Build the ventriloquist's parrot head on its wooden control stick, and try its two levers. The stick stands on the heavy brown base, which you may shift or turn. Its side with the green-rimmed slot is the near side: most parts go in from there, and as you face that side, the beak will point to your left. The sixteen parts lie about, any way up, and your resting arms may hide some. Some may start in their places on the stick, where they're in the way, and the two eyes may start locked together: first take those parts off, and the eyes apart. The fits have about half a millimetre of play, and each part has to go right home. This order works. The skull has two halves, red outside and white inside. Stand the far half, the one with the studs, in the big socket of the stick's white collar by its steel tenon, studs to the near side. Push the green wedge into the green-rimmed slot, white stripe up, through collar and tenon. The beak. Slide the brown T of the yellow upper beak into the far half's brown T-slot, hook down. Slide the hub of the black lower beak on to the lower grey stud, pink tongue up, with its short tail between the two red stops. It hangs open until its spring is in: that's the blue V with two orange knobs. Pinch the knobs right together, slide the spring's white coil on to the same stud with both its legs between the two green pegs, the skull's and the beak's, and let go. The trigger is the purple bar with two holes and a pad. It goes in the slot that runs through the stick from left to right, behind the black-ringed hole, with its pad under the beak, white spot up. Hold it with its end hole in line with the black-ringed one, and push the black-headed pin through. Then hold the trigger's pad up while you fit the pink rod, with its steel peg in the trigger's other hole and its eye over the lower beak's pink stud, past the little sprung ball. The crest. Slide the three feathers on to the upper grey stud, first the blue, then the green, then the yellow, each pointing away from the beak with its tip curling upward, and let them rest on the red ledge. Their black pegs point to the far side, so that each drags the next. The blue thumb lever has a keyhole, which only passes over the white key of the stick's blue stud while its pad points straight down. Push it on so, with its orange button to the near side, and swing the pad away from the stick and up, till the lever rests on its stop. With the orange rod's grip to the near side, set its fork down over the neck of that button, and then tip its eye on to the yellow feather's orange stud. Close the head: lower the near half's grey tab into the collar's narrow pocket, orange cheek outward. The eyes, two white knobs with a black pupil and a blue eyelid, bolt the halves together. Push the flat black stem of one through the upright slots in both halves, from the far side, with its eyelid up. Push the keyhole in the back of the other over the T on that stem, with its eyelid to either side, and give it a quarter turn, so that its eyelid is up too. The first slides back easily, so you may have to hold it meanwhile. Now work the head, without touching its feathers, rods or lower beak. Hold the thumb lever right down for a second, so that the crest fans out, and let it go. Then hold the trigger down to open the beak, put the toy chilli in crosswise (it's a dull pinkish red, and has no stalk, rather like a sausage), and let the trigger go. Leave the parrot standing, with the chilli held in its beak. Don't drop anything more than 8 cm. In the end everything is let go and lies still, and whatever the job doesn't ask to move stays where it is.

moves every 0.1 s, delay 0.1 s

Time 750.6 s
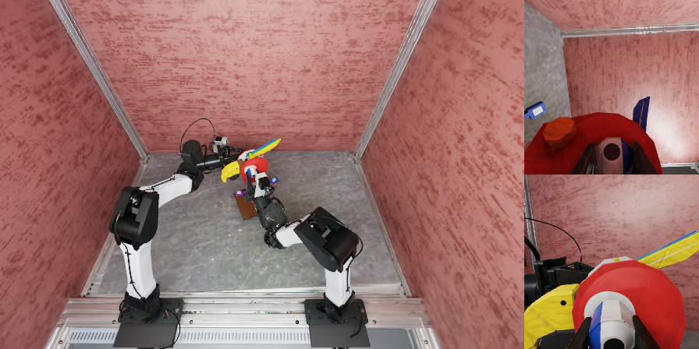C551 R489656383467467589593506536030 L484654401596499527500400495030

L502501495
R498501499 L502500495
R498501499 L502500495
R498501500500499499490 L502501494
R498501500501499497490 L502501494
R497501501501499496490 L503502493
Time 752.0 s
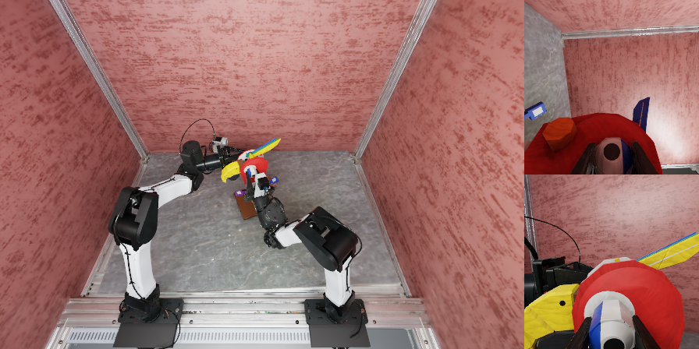C551 R489656383468467589593504536030 L484654401596498529500400495030

R496500506500499498490 L504502490499503501490
R496500505 L504502490499503501490
R496499505 L505502490499503501490
R496499505 L505502490499504501490
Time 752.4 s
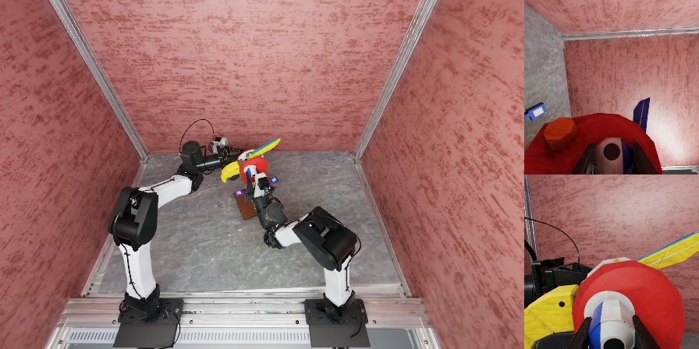C551 R489656383468466589593505536030 L483654401596498529500400495030

R497499505 L505502490499504501490
R497500505 L505502490499504501490
R497499505 L505502490499504501490
R497499505 L505502490499504501490
R497499505 L505502490499504501490
R497499505499499501490 L505502490499504500490
R496499505497499504490 L505502490499504501490
R496499505496499507490 L505502490499504501490
R496499505495499510490 L505502490499504501490
R496500504493499513490 L505502490499505501490
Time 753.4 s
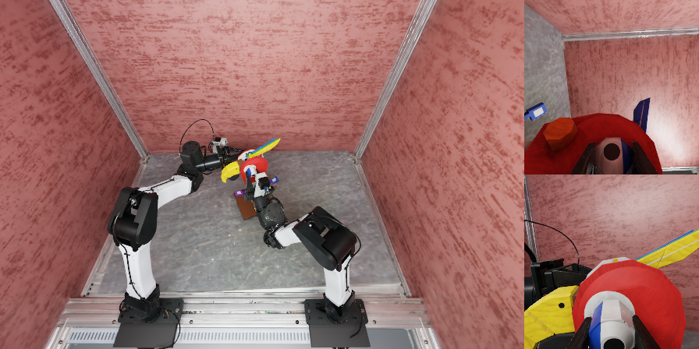C551 R489656383469466589593508536030 L483654401595498530500400495030

R496500504492498517490 L505502490499505501490
R500500500500500500490 L505501490499505500490
R500500500500500500490 L505502490499505500490
R500500499 L505502490499505500490
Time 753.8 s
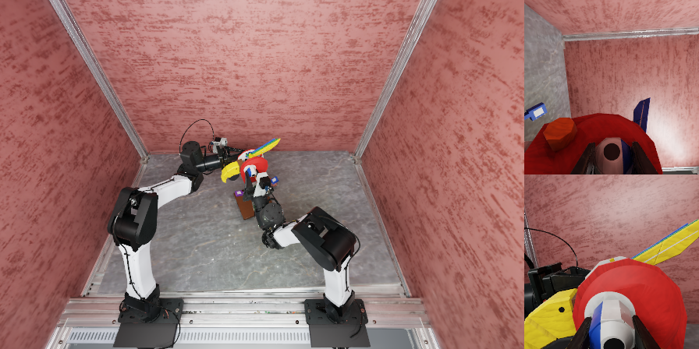C551 R489656383471467590592515535030 L483654401595498530500400495030

R501501499 L505502490499505500490
R501501498 L505502490499505500490
R501501497 L505502490499505500490
R501501497 L505502490499505501490
R501501497500499496490 L504502492499504500490
R501502497500499493490 L502502495499503500490
R501502497500499490490 L501502497499502500490
R501502497501499488490 L500502499500501500490
R501502497501499488490 L500502500
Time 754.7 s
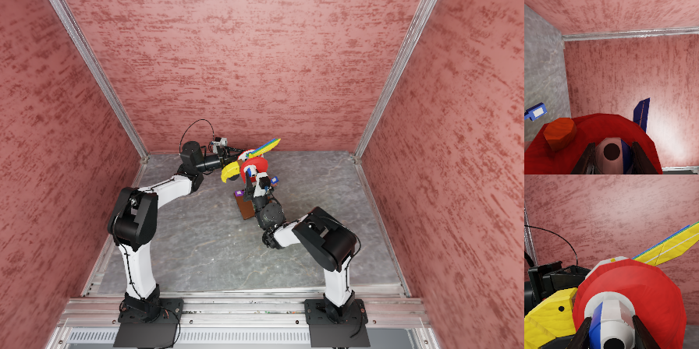C551 R489656383470467590593512535030 L483654401595498530500400494030

R501502496501499489490 L499502501
R501502496500499491490 L499502501
R501502496500499493490 L499502501
R501502496499499495490 L499502501
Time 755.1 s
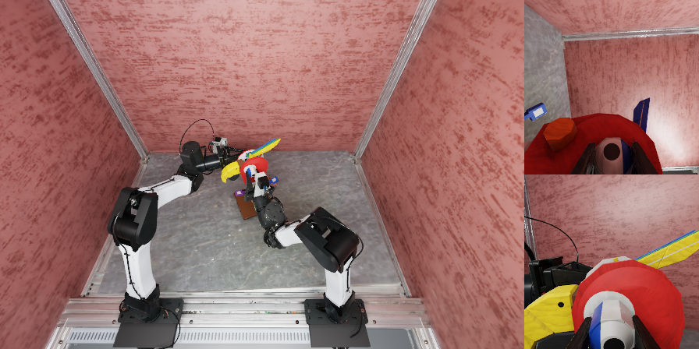C551 R489656383468468589593505535030 L483654401595498530500400494030

R501502496499499496490 L499502501
R501502496499499496490 L499502501
R501502497499499497490 L499502501
R500502497 L499502502
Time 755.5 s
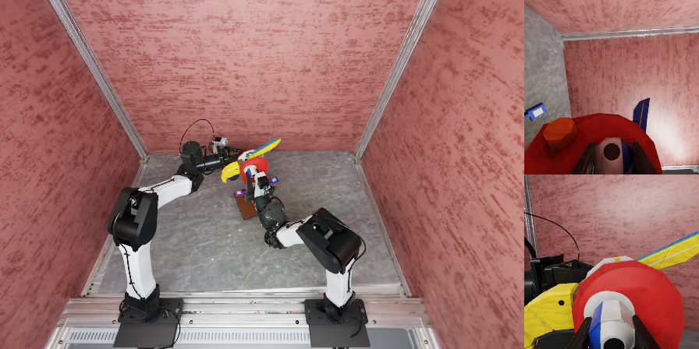C551 R490656383467470589593503536030 L484654401596498529500400494030

R500502498 L498502502
R499502499 L498503503
R499502499 L498503503
R500502499 L498503503
R499502499 L498502503
R499502499 L498503503
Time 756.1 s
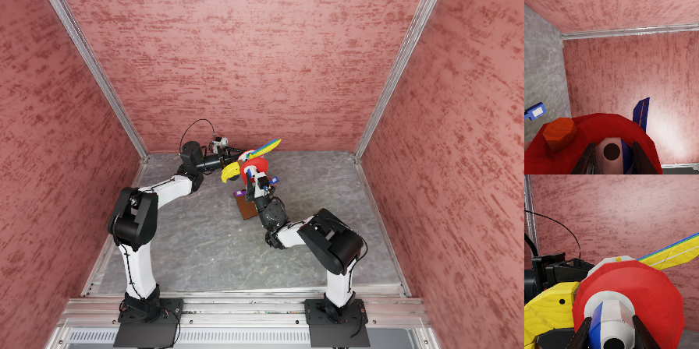C551 R490656382466470589593502536030 L484654401596498529500400493030

R499502500 L498502503
R499502500 L498502503
L498502503
R500502500 L498502503
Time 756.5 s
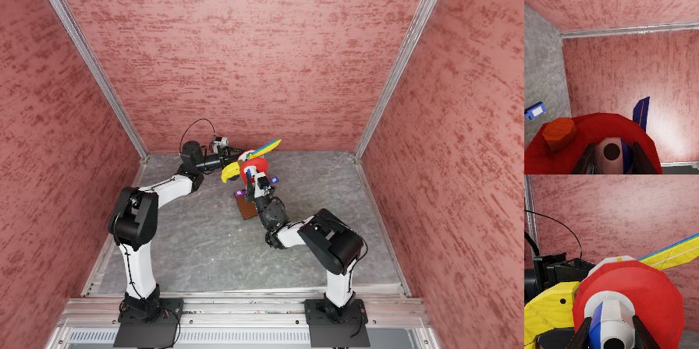C551 R490656382466470589593502537030 L484654401596498528500400493030

L498502503
L498502502
L498502502
R500502500 L499502502
L499502502
R500502500 L499502502
R500502500 L499502502
R500502500 L500502501
L500502501499498500514
R500501500 L499502502499498500508
R500500500 L499502502499498500507
R499500500 L499501502497498500500
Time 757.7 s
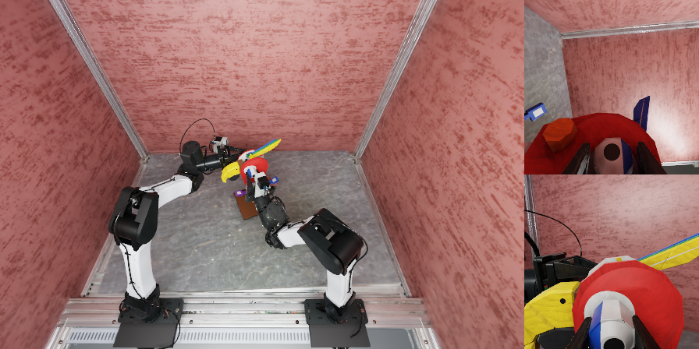C551 R490656382465470589593501537030 L484654401596498528500400492039

L497501502497503500500
L495500503498507500500
L496500503498512500500
L496498502498515500500
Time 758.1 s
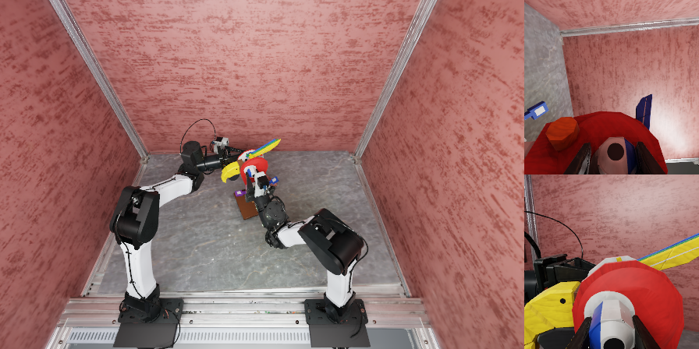C551 R489656382465471589593501537030 L484655401597498524500400491038

L496497502498510500500
L496498501496506500500
L496498501496502500500
L496498502496501500500
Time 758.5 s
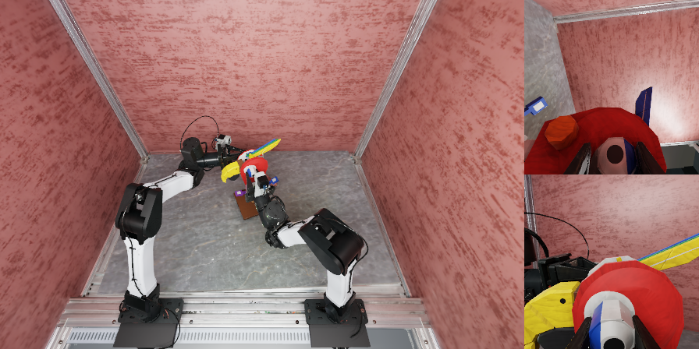C551 R489656383465471589593501537030 L484655401599498514499401489038

L497497503496501500500
L497497503496501500500
L497497503497500500500
L498498502
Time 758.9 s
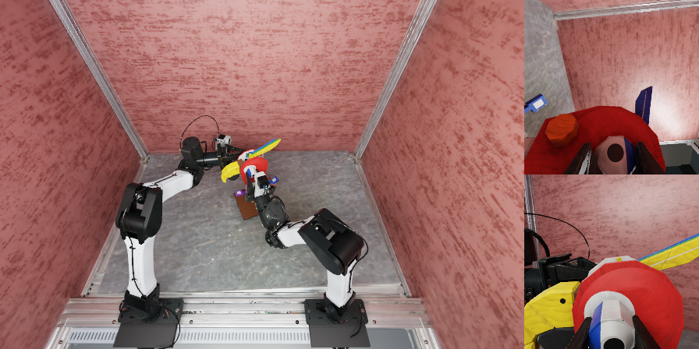C551 R489656383465471589593501537030 L483655401599498513499400492038

L499498501
L500497500
L500497501
L500497501
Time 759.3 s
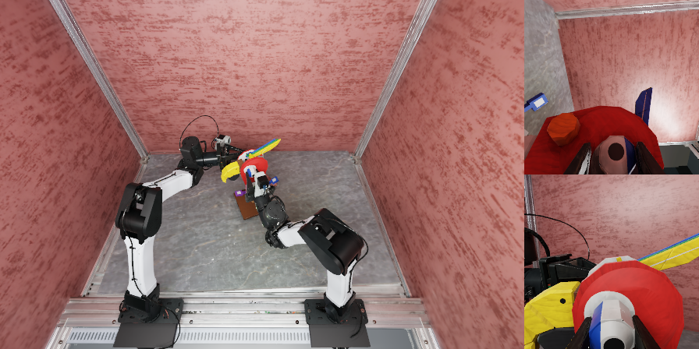C551 R489656383465471589593501537030 L483655401599498513499400494038

L500497500
L500498500
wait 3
R500499500
R500499500501501501490 L500498500
R500499501 L500498500
R499498501 L499498500
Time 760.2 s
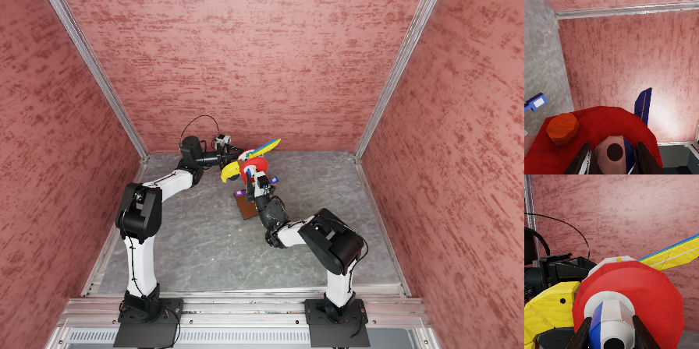C551 R489656383465471589593501537030 L483655401599498513499400494038

R499498501 L500498500
R499498501502500502490 L500498500
R499498501 L499498500
R499498501 L500498500
R499498501 L500498500
R499498501 L500498500
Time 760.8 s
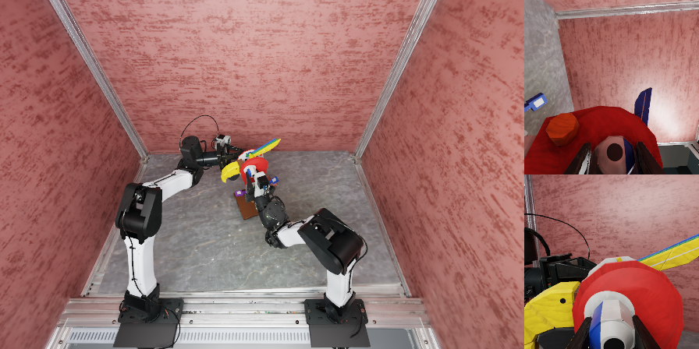C551 R489656383465470589593501537030 L483655401599498513499400494038

R499497501 L499498500
R499498501 L500498500
R499498501 L500498500
R500498501 L500498500
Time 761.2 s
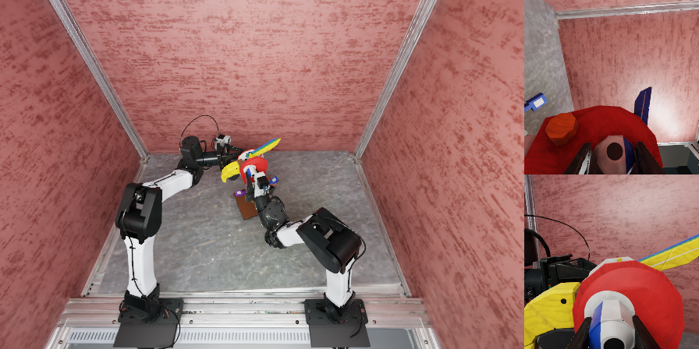C551 R489656383465469589593501537030 L483655401599498513499400494038

R500498500
R500498500
hold
R500498500
R500498500
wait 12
L500499500500500500463
L500499500500500500463
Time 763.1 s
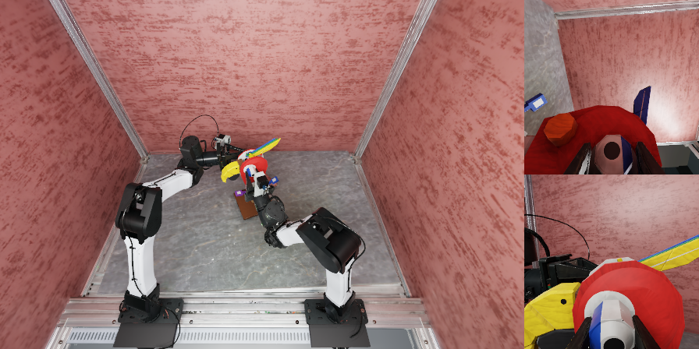C551 R489656383466469589593501537030 L483654401599498513499400493034

L500500500499500500471
L500500500499500500471
L500500500499500500471
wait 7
L500500499
L500500498
R500499500 L501500497
R500499501 L501500496
L502500495
L502500494
R499499502 L503500493
R499499502 L503501492
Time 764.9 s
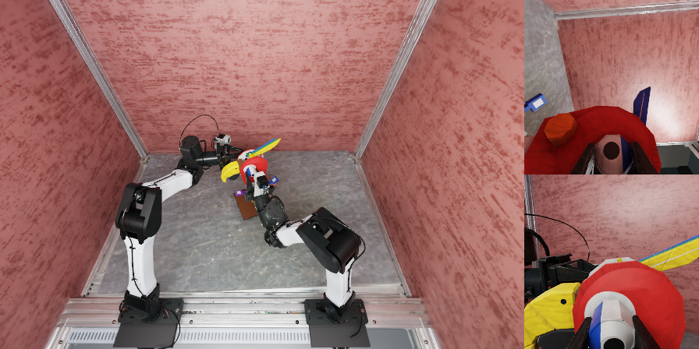C551 R489656383466469589593501536030 L483654401599498513499400493030

R499499502 L503501492
L503501493
L503501493
L503500493
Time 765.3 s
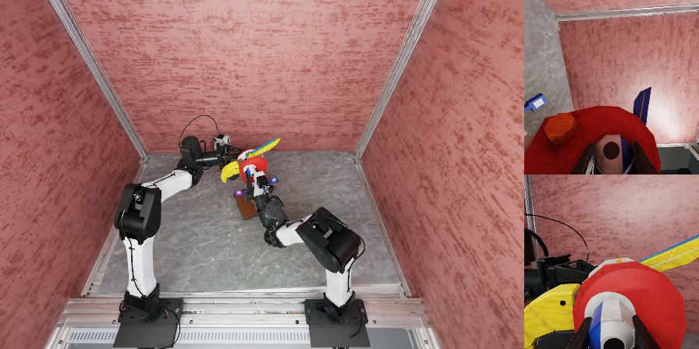C551 R489655383466469589593501536030 L483654401599498514499400494030

L502501493
L502500494
L502500495
L502500495
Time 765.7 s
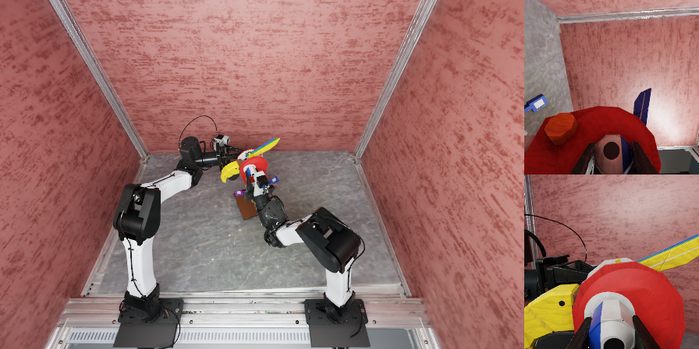C551 R489655383466469589593501536030 L483655401599498516499400494030

L502500495
L502500495
R500500501499500503490 L502500495
R500500501498500506490 L502500495
